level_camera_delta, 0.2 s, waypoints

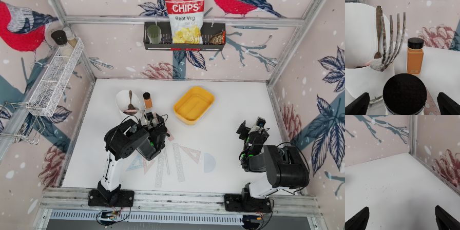R 402 862 508, 37 23 90, 92 7 -40, 89. L -134 891 572, -35 14 93, 94 1 35, 89. Camera 969, -1 83 55, 100 1 0

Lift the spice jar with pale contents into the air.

L499499503500502500500
